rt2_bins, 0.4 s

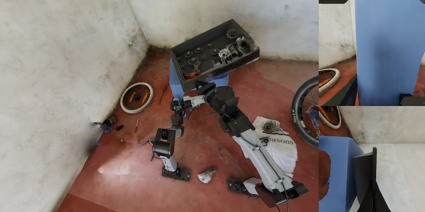R 386 49 510, 80 61 0, 0 0 100, 4. L 483 206 243, 96 11 25, 11 -99 -2, 59. Camera -15 -5 998, 46 37 -81, 18 -93 -32

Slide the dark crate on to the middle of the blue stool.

0 129 136 128 128 128 126 255 128 128 128 128 128 128 140
